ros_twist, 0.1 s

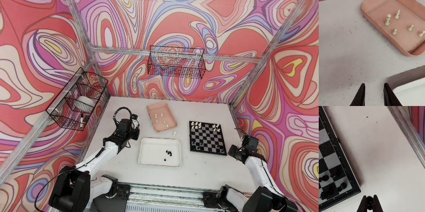R 248 -417 87, 44 -23 -87, -48 -88 -1, 8. L 336 218 134, 73 -19 -66, -25 -97 0, 23. Camera -93 53 882, 65 3 -76, 7 -100 3

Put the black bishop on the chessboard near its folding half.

right_twist: {linear: {x: 0.040, y: -0.034, z: -0.007}, angular: {x: -0.11, y: -0.39, z: 0.38}}
right_gripper: {position: 0.004}
left_twist: {linear: {x: 0.000, y: 0.000, z: 0.000}, angular: {x: 0.00, y: 0.00, z: 0.00}}
left_gripper: {position: 0.023}
